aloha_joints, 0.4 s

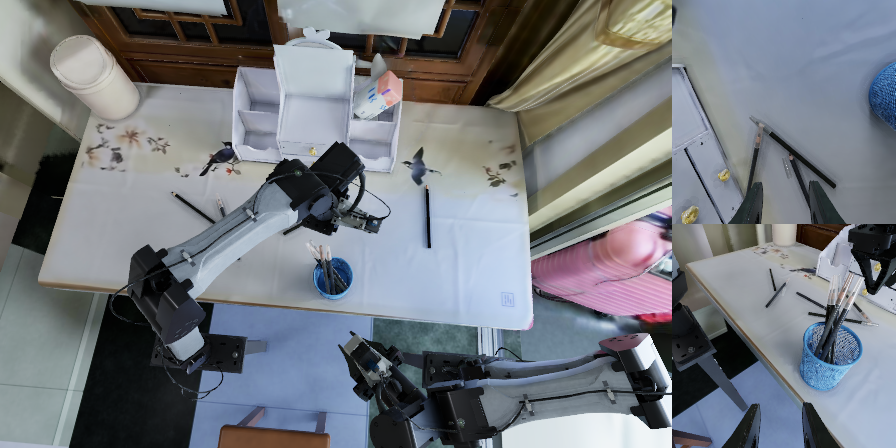R joints 108 56 31 -16 51 34, 46 -27 166, 59 69 -42, 76 -65 1, 30. L joints -42 109 98 -65 1 65, 307 23 143, 17 -19 -97, -93 28 -22, 33. Camera 51 0 885, 30 2 -95, 8 -100 0
[-0.740, 1.906, 1.718, -1.126, 0.020, 1.130, 0.36, 1.888, 0.981, 0.544, -0.284, 0.894, 0.589, 0.32]

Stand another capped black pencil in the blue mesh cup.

[-0.658, 2.186, 2.025, -1.270, -0.034, 1.399, 0.36, 1.888, 0.981, 0.544, -0.284, 0.894, 0.589, 0.32]
